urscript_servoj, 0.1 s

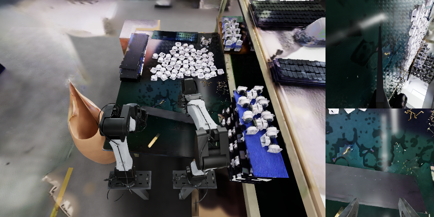R joints 6 84 59 -31 6 9, 376 -138 239, 55 -5 -83, -9 -100 0, 55. L joints -1 110 32 37 19 -81, 395 97 94, 70 -34 -63, 61 -16 77, 4. Camera -157 -19 1028, 53 1 -85, -1 -100 -2
servoj([0.1061, 1.4746, 1.0343, -0.5484, 0.1070, 0.1550]) # right
rq_move(108) # right
servoj([-0.0174, 1.9223, 0.5572, 0.6454, 0.3342, -1.4187]) # left
rq_move(245) # left

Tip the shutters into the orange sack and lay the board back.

rq_move(110) # right
servoj([-0.0269, 2.0114, 0.5519, 0.7397, 0.3130, -1.4424]) # left
rq_move(255) # left
